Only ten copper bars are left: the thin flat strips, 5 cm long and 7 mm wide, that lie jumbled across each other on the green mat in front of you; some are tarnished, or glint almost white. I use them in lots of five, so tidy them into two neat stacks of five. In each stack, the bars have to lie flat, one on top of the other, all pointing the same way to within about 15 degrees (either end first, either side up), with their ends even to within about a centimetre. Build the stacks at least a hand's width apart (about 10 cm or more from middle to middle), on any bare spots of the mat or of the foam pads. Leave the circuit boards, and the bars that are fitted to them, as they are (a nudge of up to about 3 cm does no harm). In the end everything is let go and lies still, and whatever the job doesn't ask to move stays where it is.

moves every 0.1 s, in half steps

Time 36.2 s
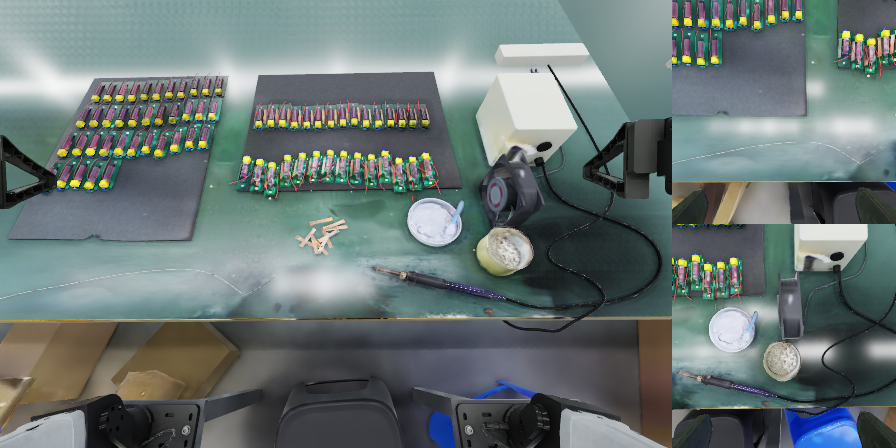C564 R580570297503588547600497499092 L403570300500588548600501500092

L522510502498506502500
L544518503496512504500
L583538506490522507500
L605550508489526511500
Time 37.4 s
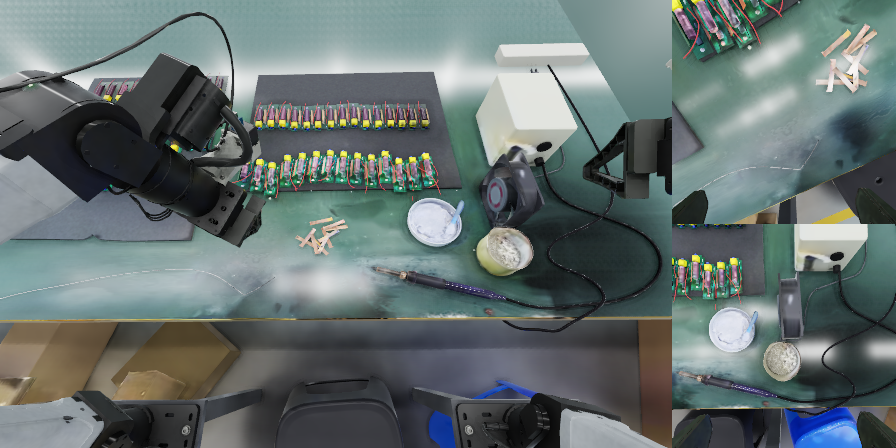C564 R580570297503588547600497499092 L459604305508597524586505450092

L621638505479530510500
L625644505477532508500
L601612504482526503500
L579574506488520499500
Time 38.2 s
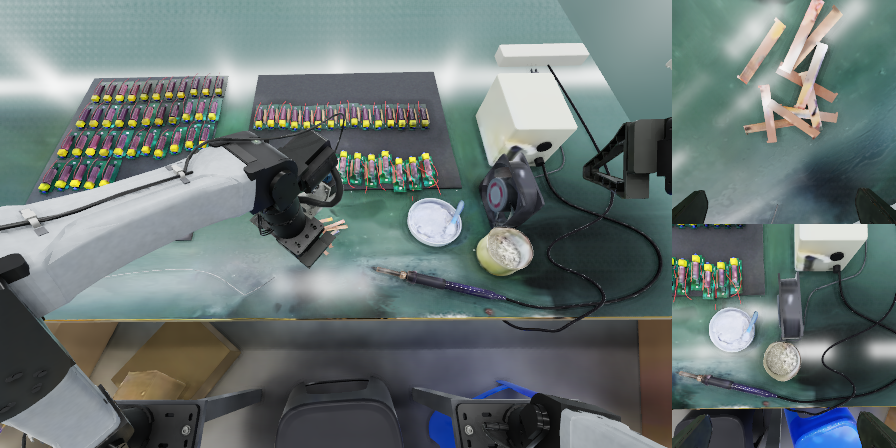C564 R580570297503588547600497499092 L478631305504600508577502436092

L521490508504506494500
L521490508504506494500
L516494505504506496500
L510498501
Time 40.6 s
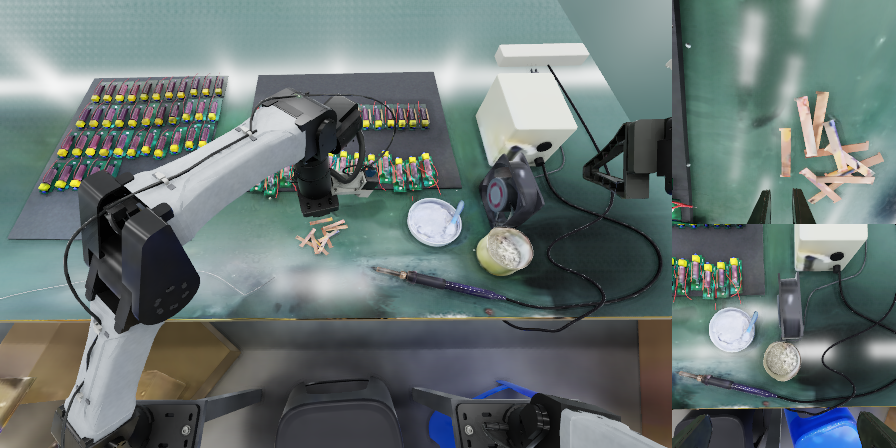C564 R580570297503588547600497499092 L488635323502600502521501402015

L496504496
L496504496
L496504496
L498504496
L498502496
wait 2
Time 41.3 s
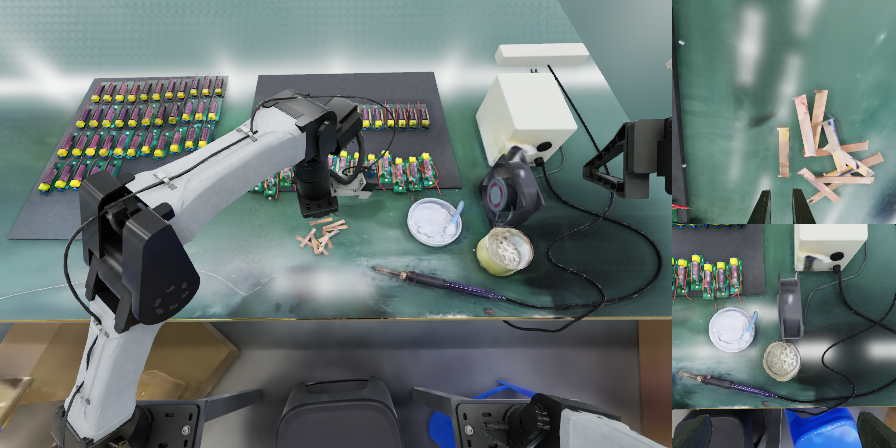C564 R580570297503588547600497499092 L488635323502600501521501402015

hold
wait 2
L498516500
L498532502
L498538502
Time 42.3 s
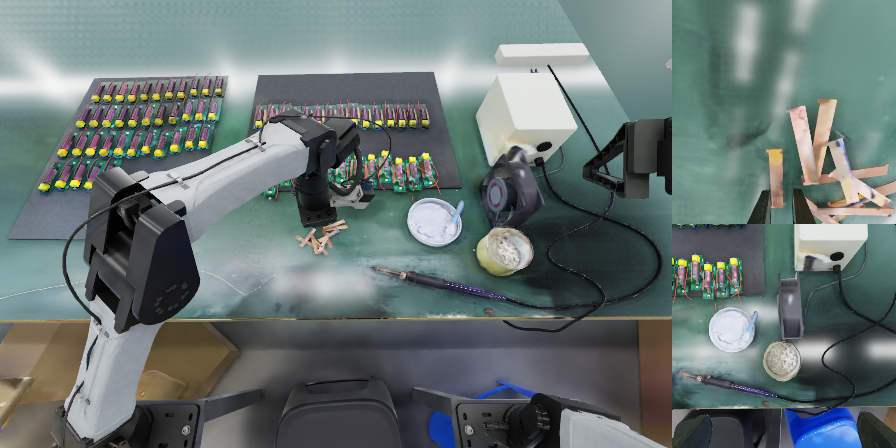C564 R580570297503588547600497499092 L487643321501600500521500402015

L502512506
L500508506
L502504506
L503502508
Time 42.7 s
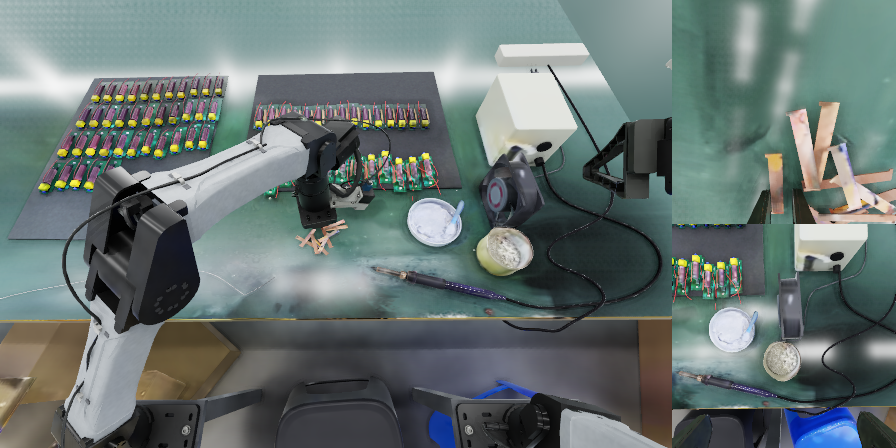C564 R580570297503588547600497499092 L487644321501600500521500402015

L503502508
L503502508
L502502506
L500502504
L500502504
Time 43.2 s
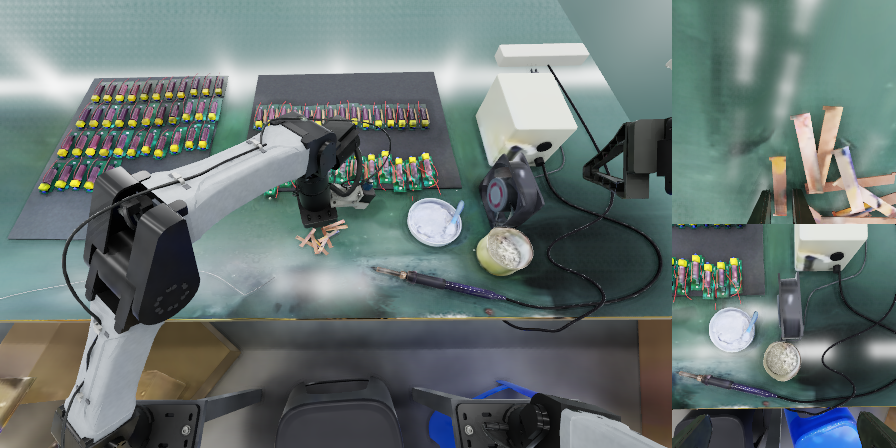C564 R580570297503588547600497499092 L487644322501600501521501402015

L498502502
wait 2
L500506502
L500508502
L500508502498500500485
L500508500498500500485
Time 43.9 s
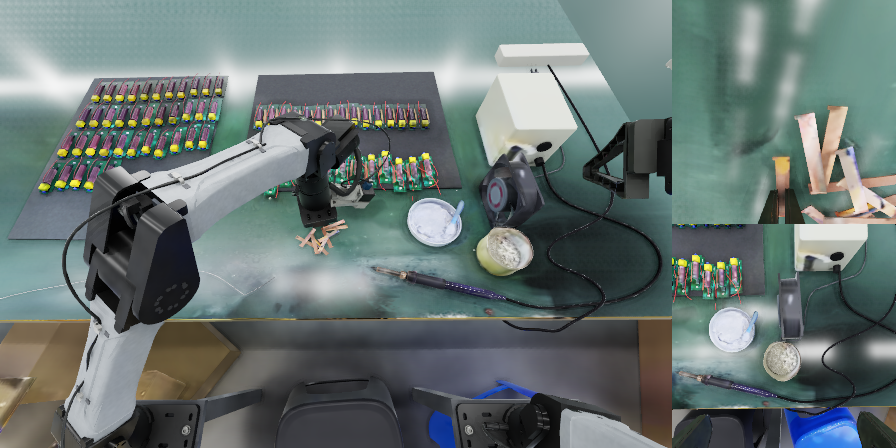C564 R580570297503588547600497499092 L487644322501600501521501402006

L500508500498500500495
L500508500498500500495
L500508498498500500495
L500508500
L500508500
L504464506506500494495
L509420511513500489495
L511404481506492496495
L512386451498486500495
L528390420506468496495
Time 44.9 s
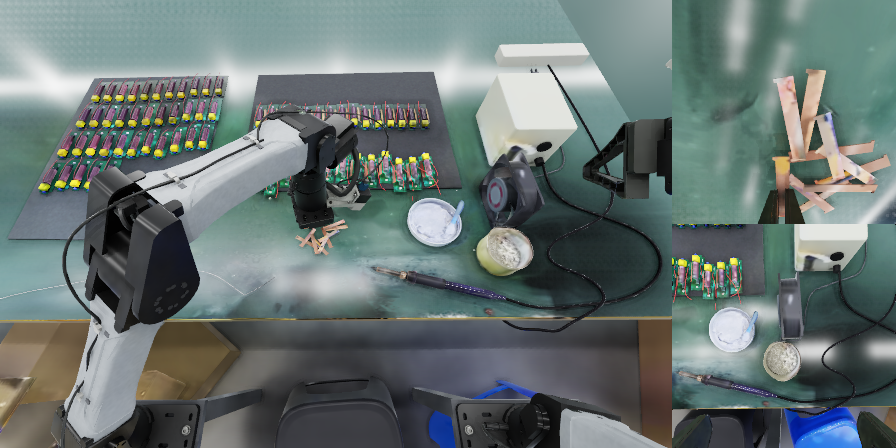C564 R580570297503588547600497499092 L485639317496600495528496404006

L546400394513456489495
L546420366513448489495
L540440359511440491495
L526474388508446493495
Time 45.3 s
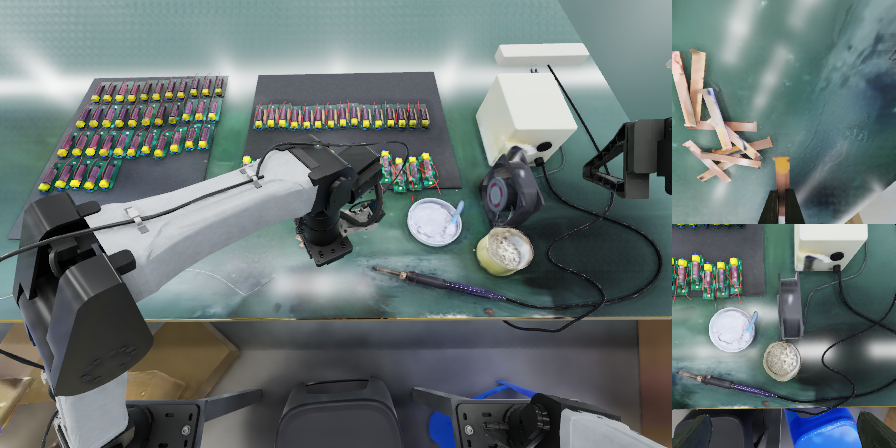C564 R580570297503588547600497499092 L491635298497600498546500411006

L516498419506454494495
L512506451505470492495
L510500467505482492495
L512478479505490492495
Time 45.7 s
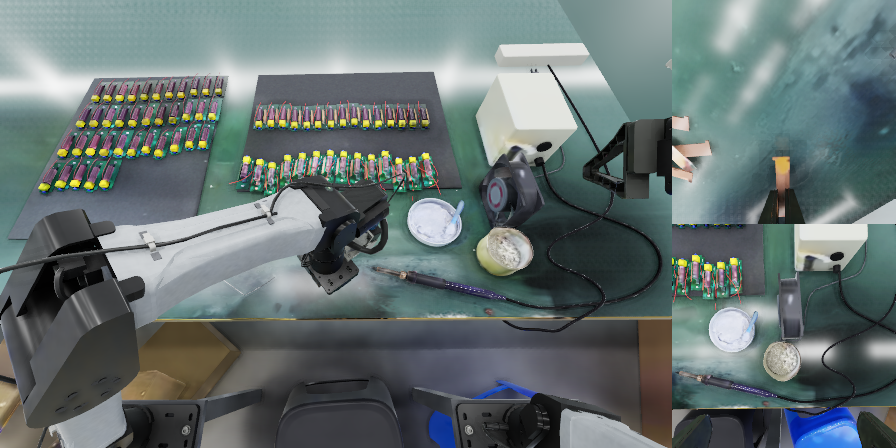C564 R580570297503588547600497499092 L491642291497600498559501419006

L513466485505496492495
L513460489505498492495
L511460489505500492495
L511460489505502492495
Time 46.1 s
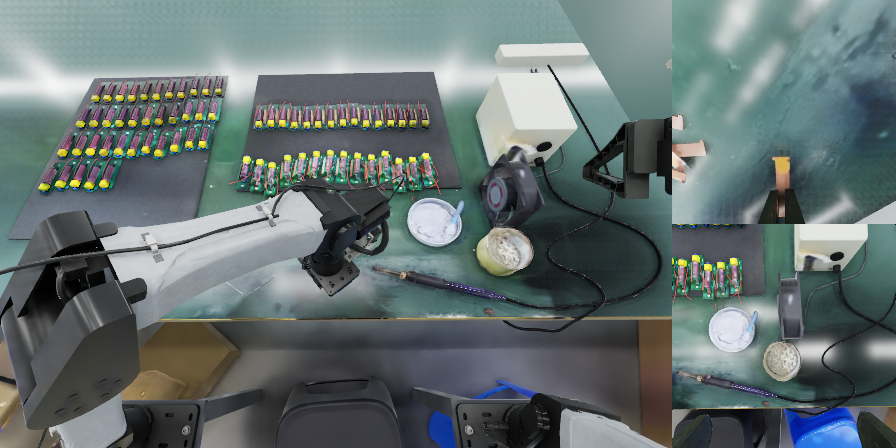C564 R580570297503588547600497499092 L492642290497600499561501420006

L511460489505502492495
L509462491505502492495
L506470494504502494495
L500486496
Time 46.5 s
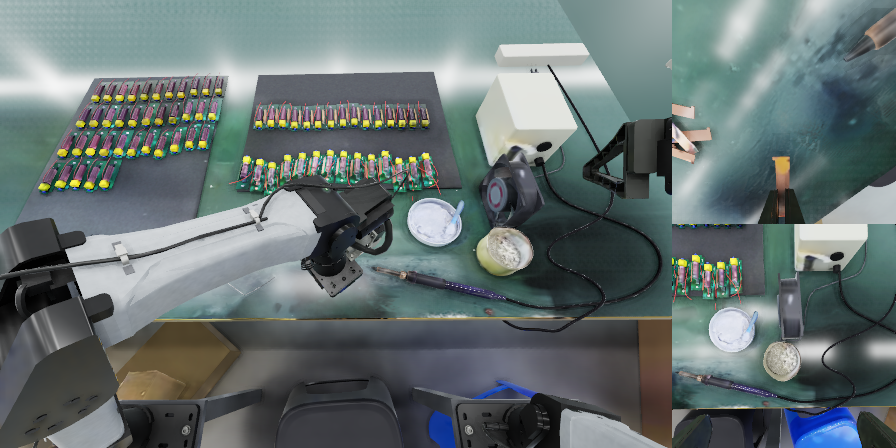C564 R580570297503588547600497499092 L493637290501600502560501420006

L498500496
L498504496
hold
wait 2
L500514500
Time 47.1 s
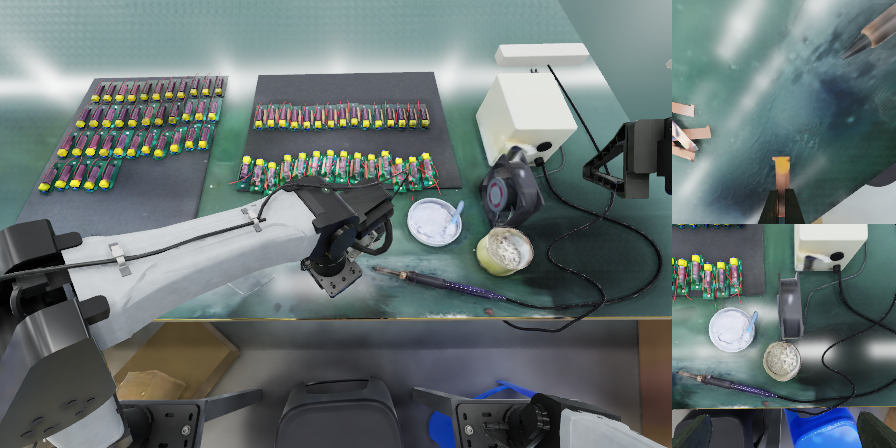C564 R580570297503588547600497499092 L493637289500600502560501420006

L498526500
L498532498
L500534500
L502530502
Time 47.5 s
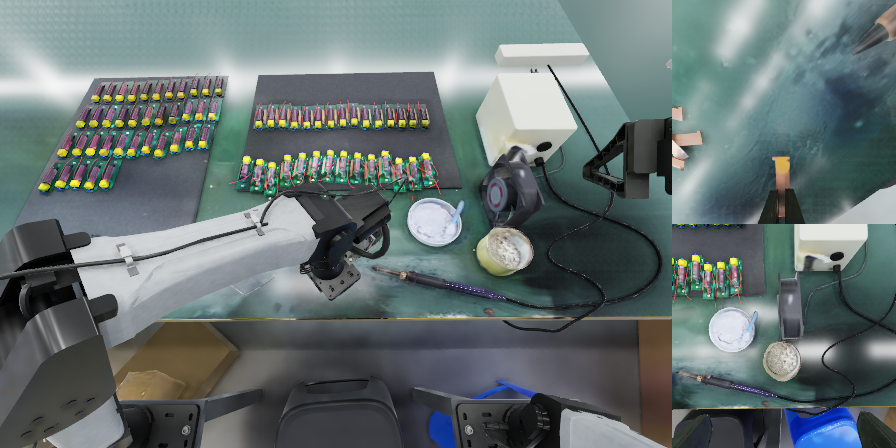C564 R580570297503588547600497499092 L493640289501600502560501420006

L500526500
L500522502
L500520500
L500520500
L500520502
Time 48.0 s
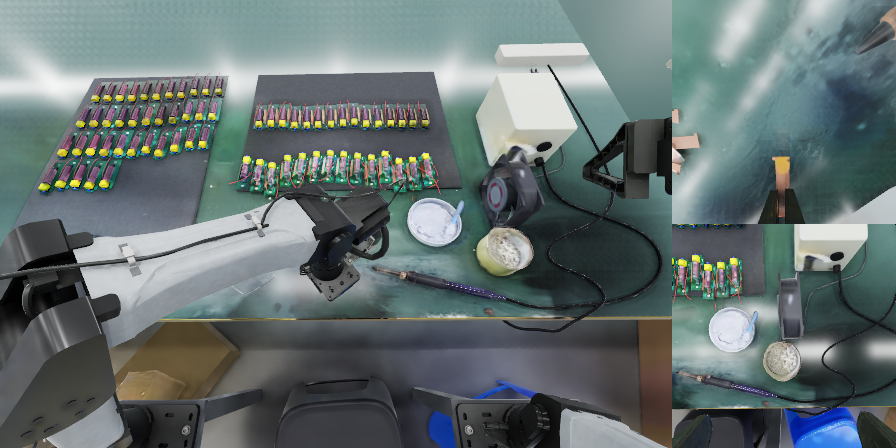C564 R580570297503588547600497499092 L493641289501600502560501420006

L500520502
L500518500
L500516500
L500512500
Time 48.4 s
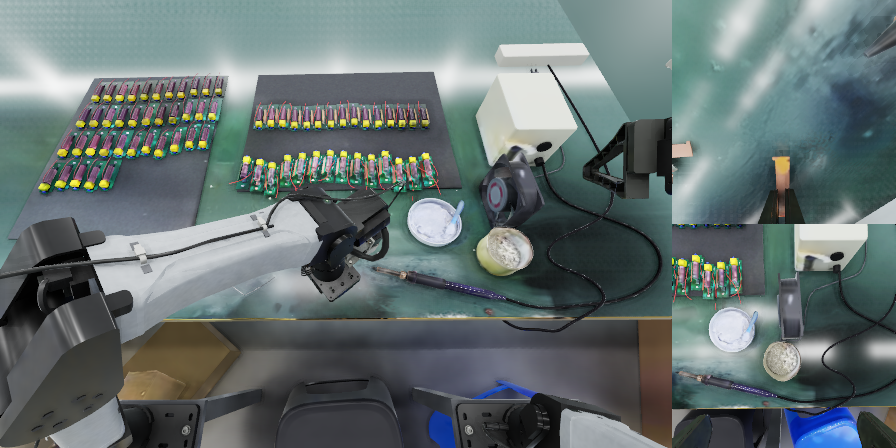C564 R580570297503588547600497499092 L493643289500600501560501420006

L500504502
hold
hold
hold
L502500500500500498517
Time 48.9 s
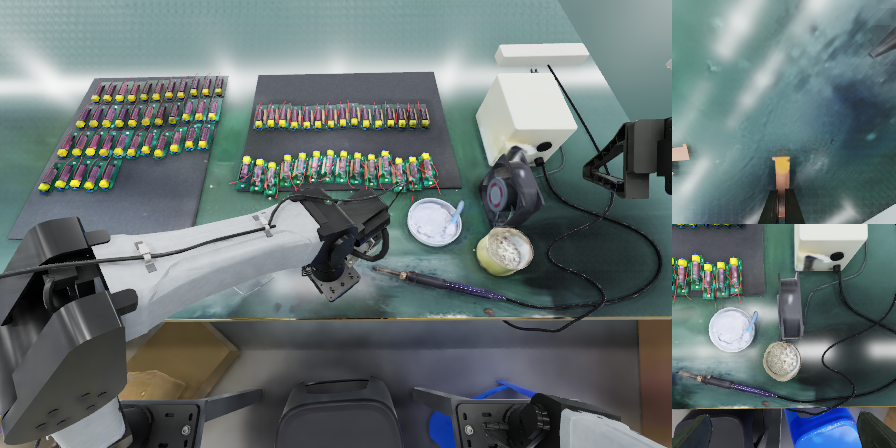C564 R580570297503588547600497499092 L493643289500600501560501420008

L502498502500500498517
L500498500500500500512
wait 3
L504470504506500494500
L511442507509500487500
L499430514506484494500
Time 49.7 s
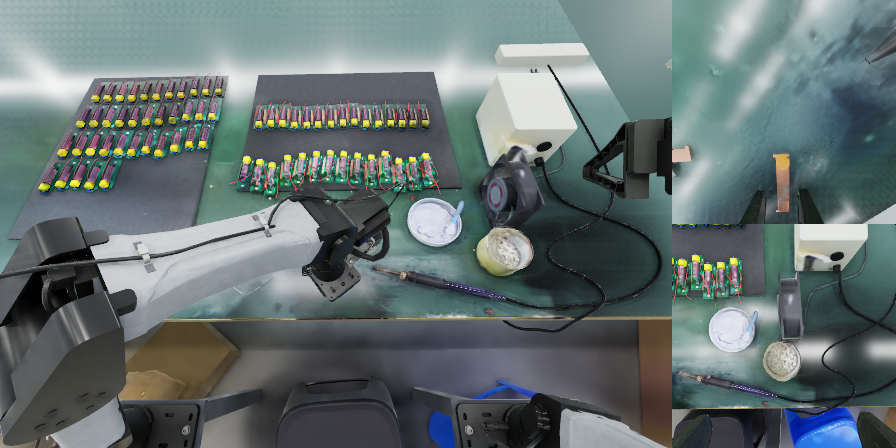C564 R580570297503588547600497499092 L492642289500600501560501420022

L487420519500466500500
L489428543502436496500
L493440565507410491500
L485460569507392491500
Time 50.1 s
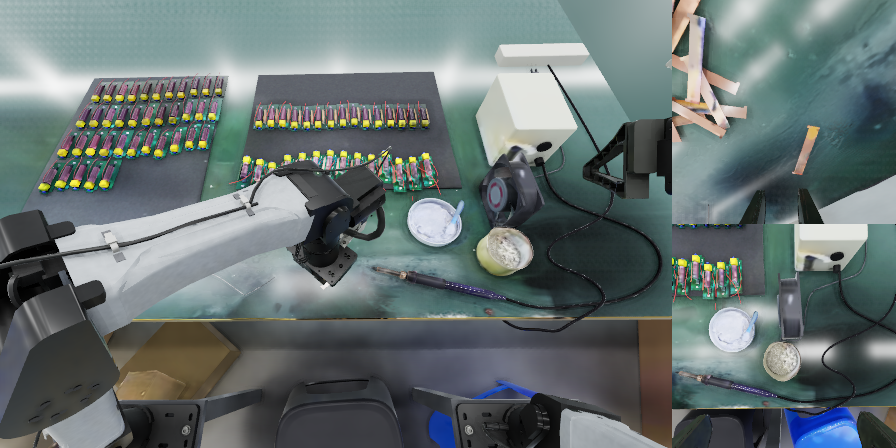C564 R580570297503588547600497499092 L489635294498600500580501440022

L483474565506386496500
L483486561504384496500
L483498561504382498500
L486510549502404498500
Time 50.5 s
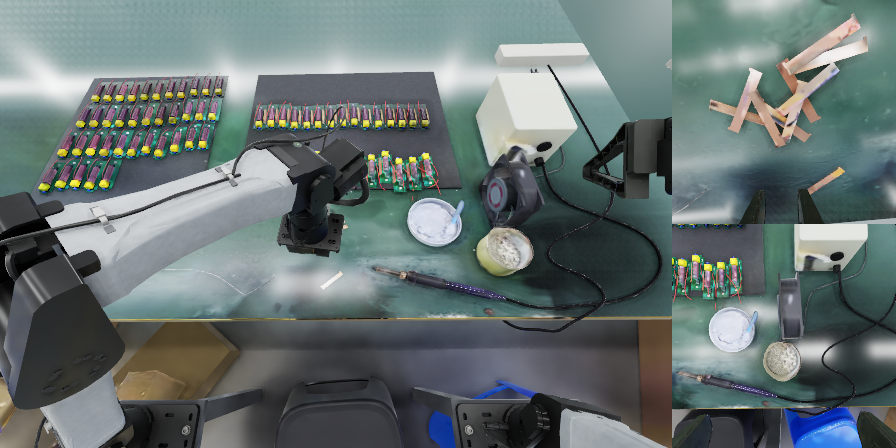C564 R580570297503588547600497499092 L485634302498600501600502490022

L491514539502424498500
L498508524502452498500
L503500518504472496500
L505494516504484496500
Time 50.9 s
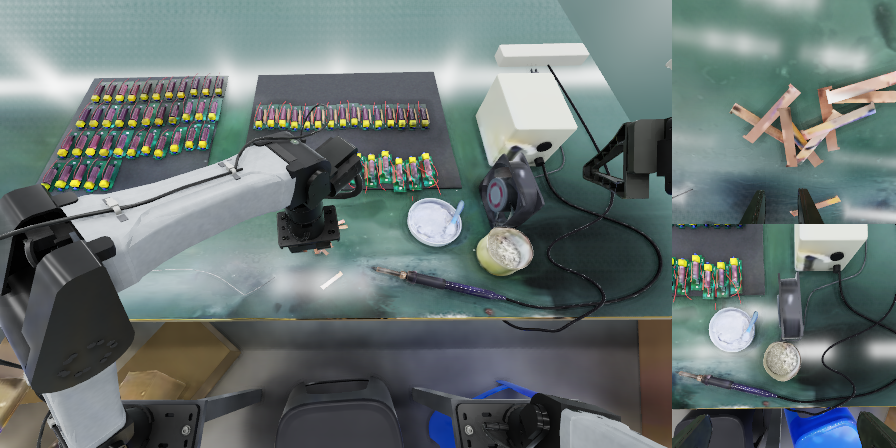C564 R580570297503588547600497499092 L484636304498600500599502513022

L503494514504490498500
L503494512502492498500
L503494512502492498500
L503494512504494498500
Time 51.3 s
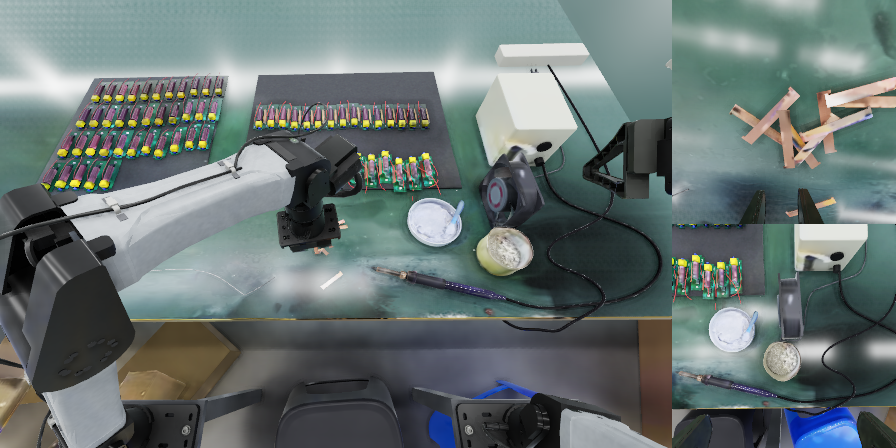C564 R580570297503588547600497499092 L484636305499600500599501517022

L503496508
L502496506
L502496504
L500498504
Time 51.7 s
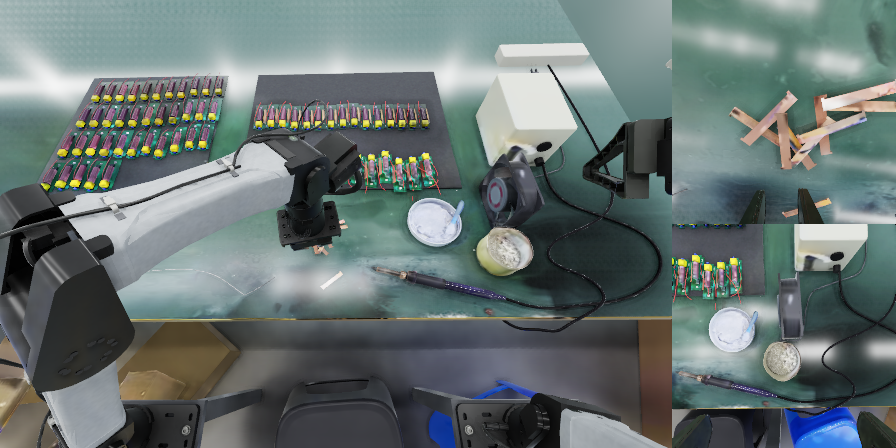C564 R580570297503588547600497499092 L484635305499600501598501518022

hold
hold
L502516500500496500500
L506530498500490500500
L502540494498488502500
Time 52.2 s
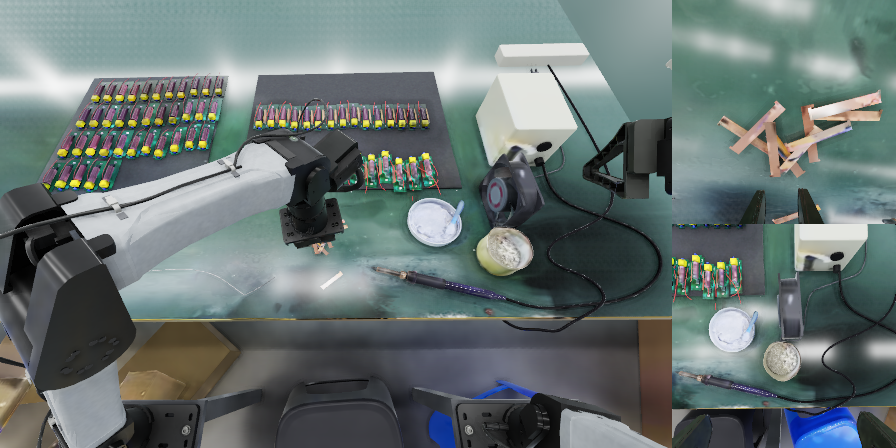C564 R580570297503588547600497499092 L486636307502600504598497520022

L495548486494488506500
L489546481493492509500
L486542479492496507500
L487532481494498506500
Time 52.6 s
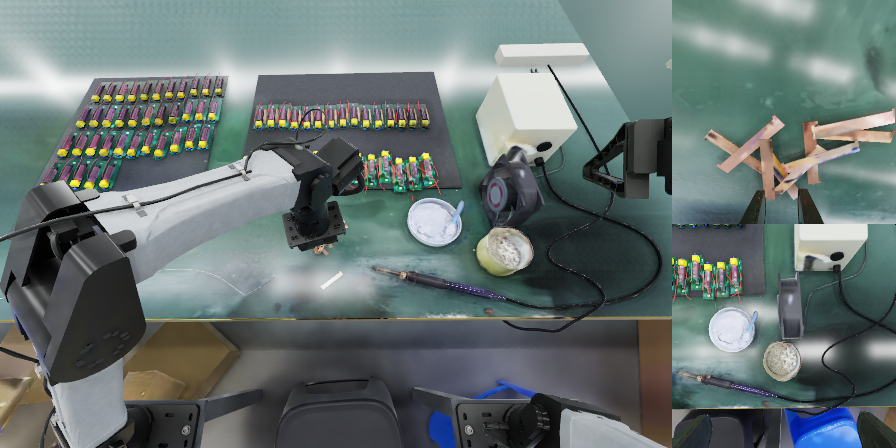C564 R580570297503588547600497499092 L487640308502600503597498525022

L487526481494500506500
L489522481494500506500
L489522481494502506500
L489522481494502506500
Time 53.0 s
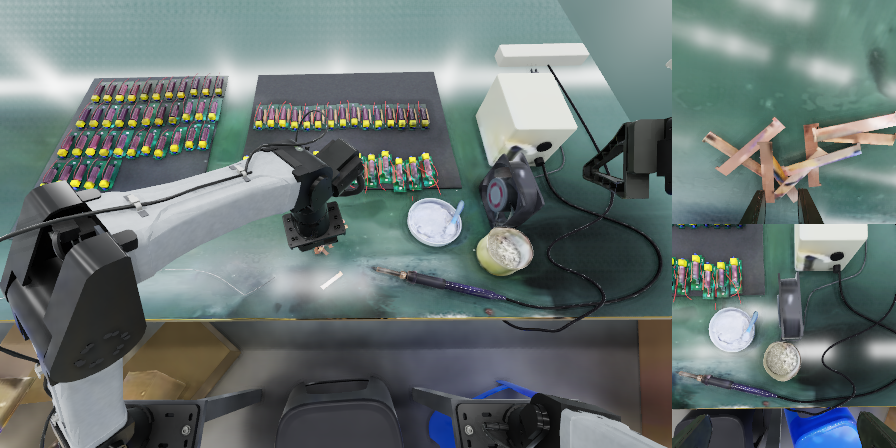C564 R580570297503588547600497499092 L487641308501600503597498525022

L487522481492502507500
L489516485494500506500
L493508490
L496502494
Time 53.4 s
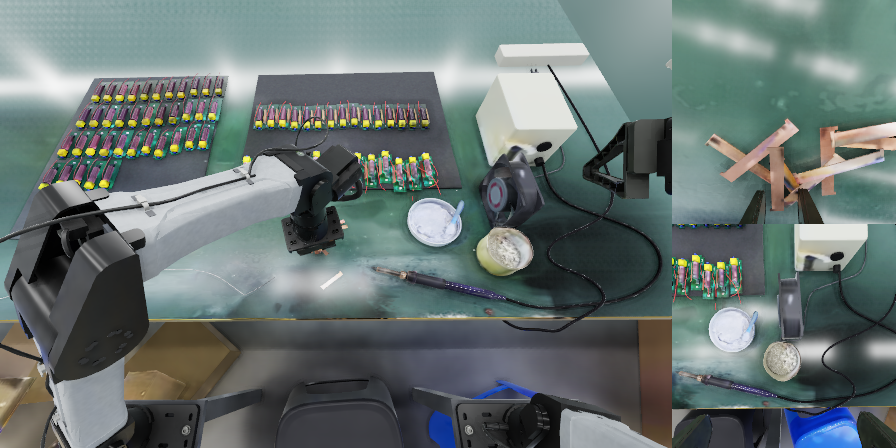C564 R580570297503588547600497499092 L485643306500600501597500525022

L496502494
L498502496
L498502496
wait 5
L498504498
L498508498
L498508498500502500478
L498508498500502500478
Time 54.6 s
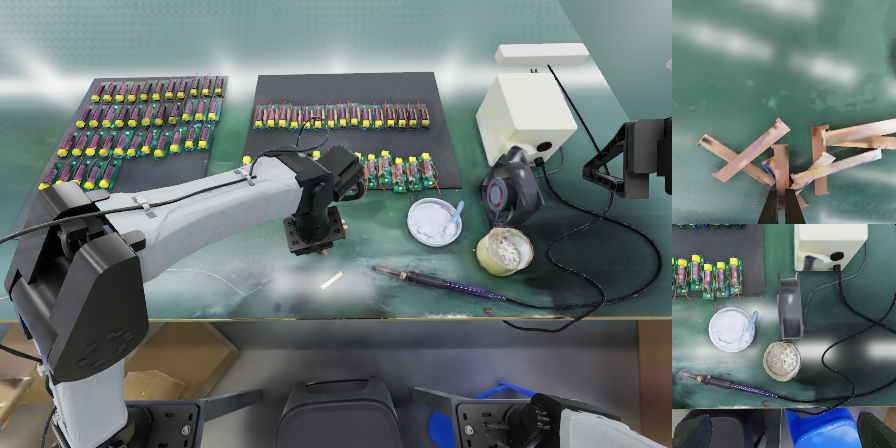C564 R580570297503588547600497499092 L486643307501600503597499525006

L490508497498500504494
L492508497496500502495
L492508497498500502495
L492508497
L492508497
L492508497
L498464502506500496495
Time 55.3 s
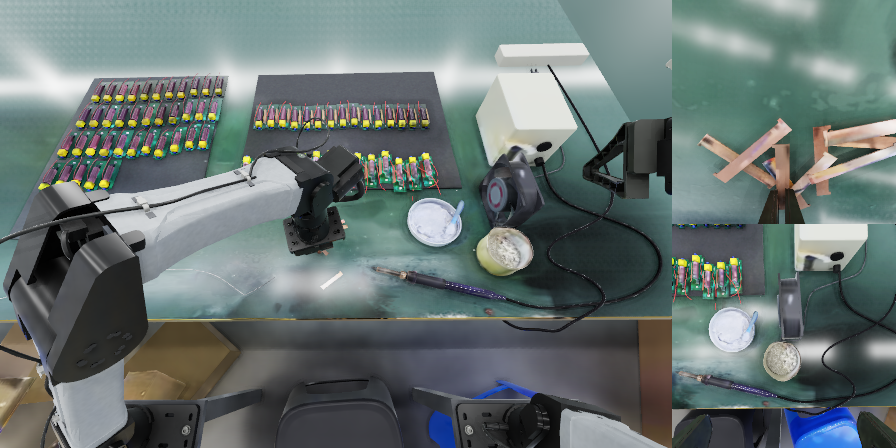C564 R580570297503588547600497499092 L486643306501600503597499525006

L503420510513500489495
L502412494506516496495
L505408490500534500495
L525414486506568494495
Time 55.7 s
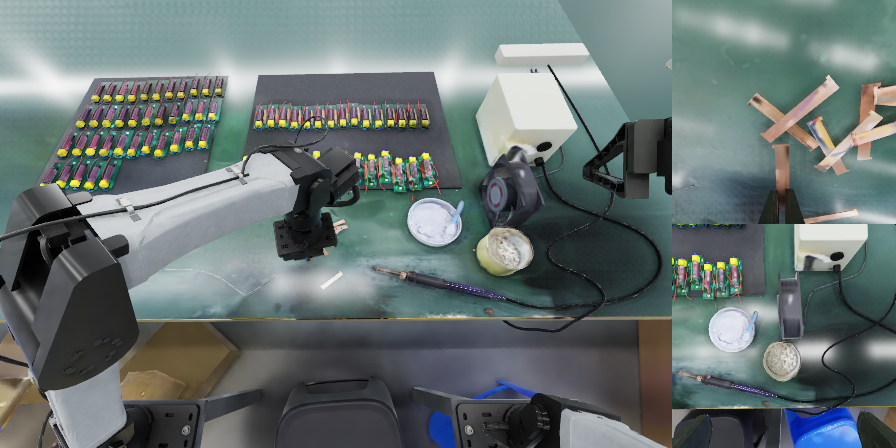C564 R580570297503588547600497499092 L481639301493600495598508517006

L545424487511596483495
L546436474511614483495
L541440465511622483495
L533450461509624483495
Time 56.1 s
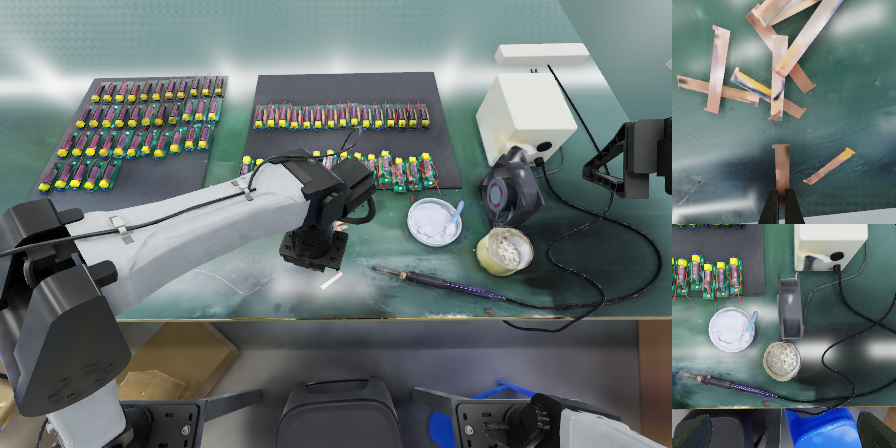C564 R580570297503588547600497499092 L486636294493600496594505465006

L531460462509626485495
L530476476509602483495
L529488488509580483495
L526490496509550483495
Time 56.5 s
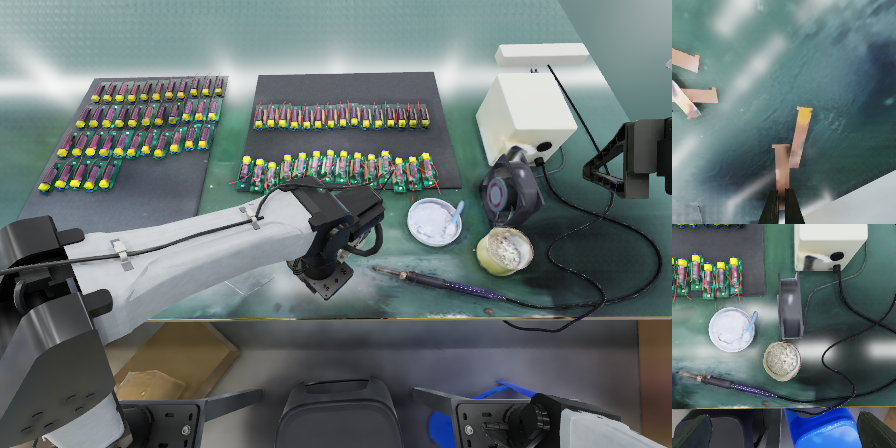C564 R580570297503588547600497499092 L488639287494600497568502426006

L526488500509530485495
L527474506509516485495
L527466510509510485495
L527464514509506485495
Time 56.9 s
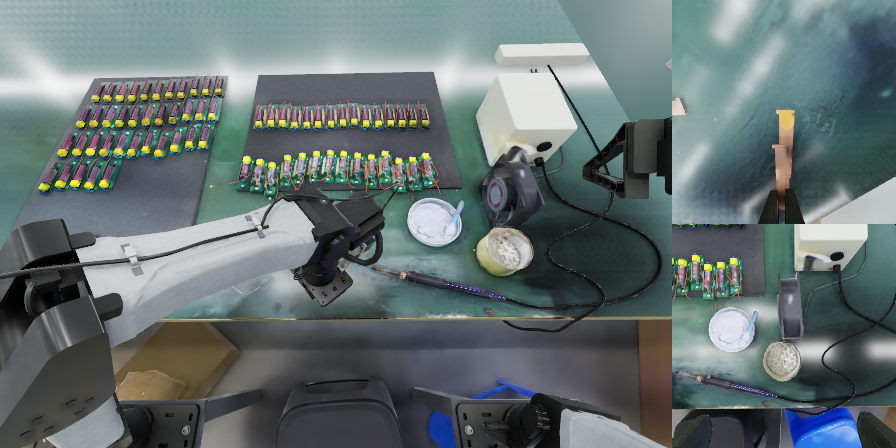C564 R580570297503588547600497499092 L488642286494600497562501421006

L525464514509506485495
L525464514509506485495
L525464514509504485495
L523464512507504485495
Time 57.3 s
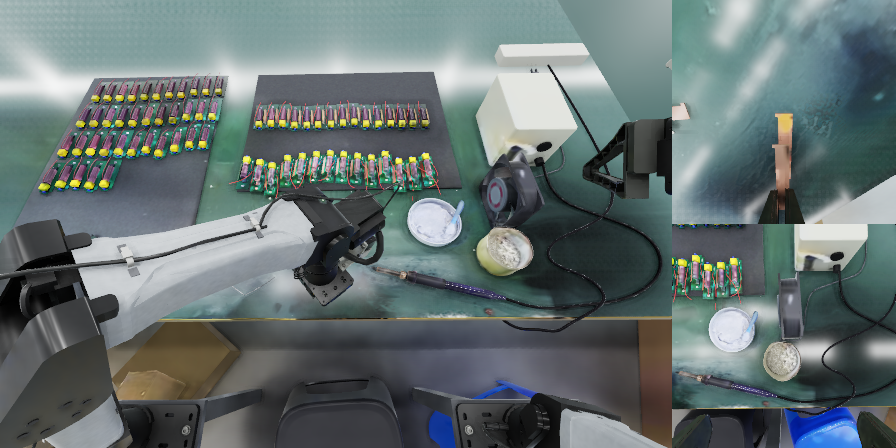C564 R580570297503588547600497499092 L489640286496600499561501420006

L521468510507502487495
L517478507503502492495
L512488505
L510494503
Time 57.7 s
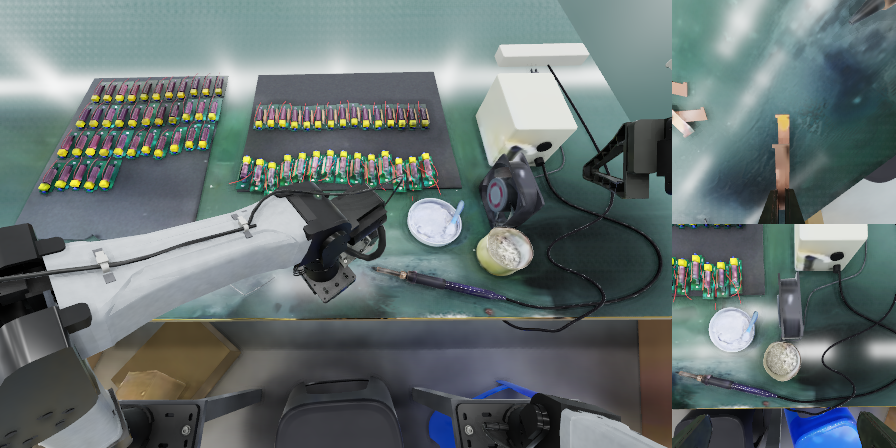C564 R580570297503588547600497499092 L491637288500600501560501420006

L506498502
L502500500
L500502498
L500514498
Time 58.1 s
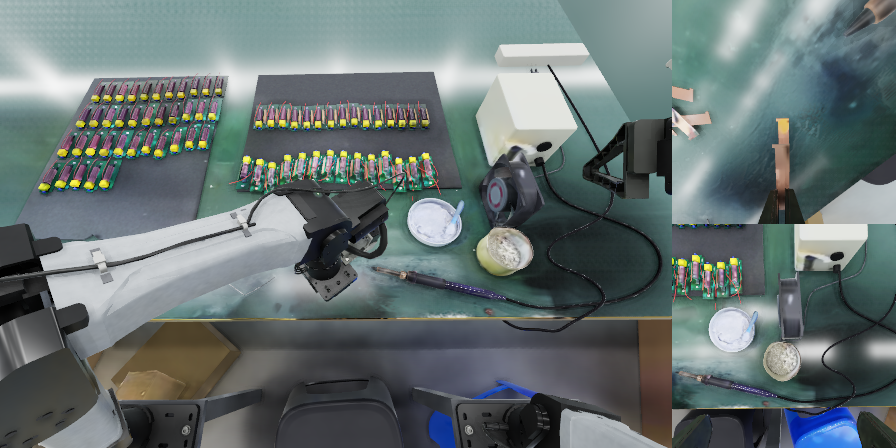C564 R580570297503588547600497499092 L491637288501600502560501420006

L498526496
L498536496
L493544492
L485546487494500506495
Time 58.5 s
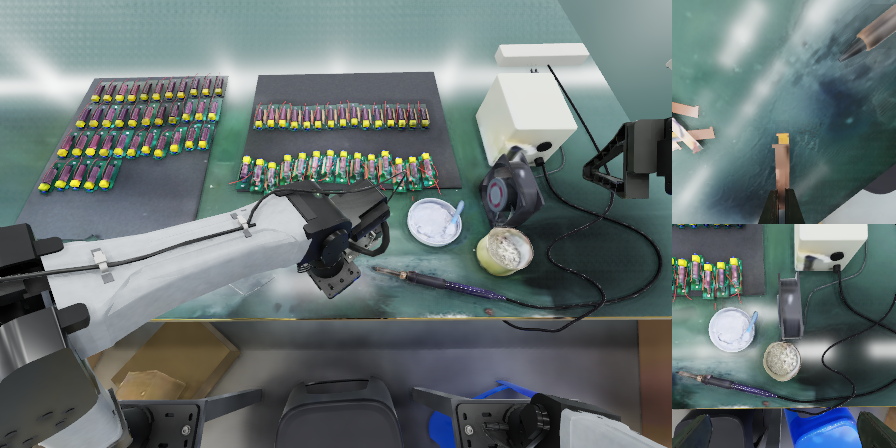C564 R580570297503588547600497499092 L493637290504600505560501420006

L481548483493500509495
L481542483493500509495
L481540485493500509495
L483538485493500509495
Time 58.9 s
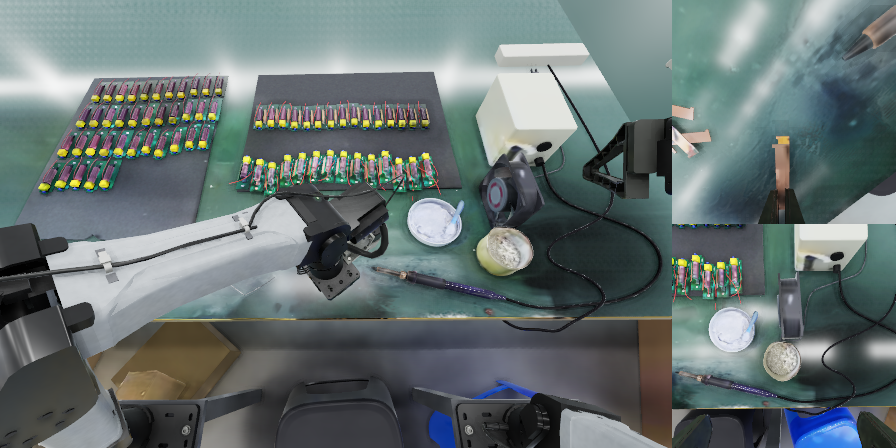C564 R580570297503588547600497499092 L493638290504600505560501420006

L483536485493500509495
L483536485493500509495
L483536485493500509495
L485532487493500509495
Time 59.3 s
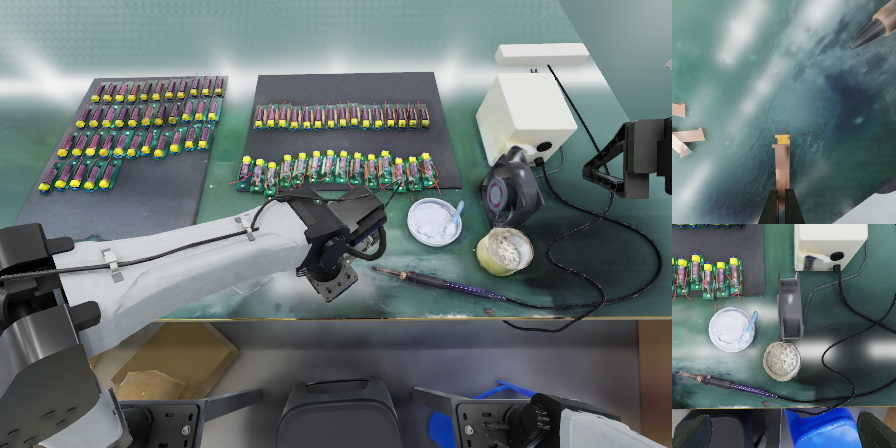C564 R580570297503588547600497499092 L492640289502600503560501420006

L489524491494500506495
L494514494
L498504498
hold
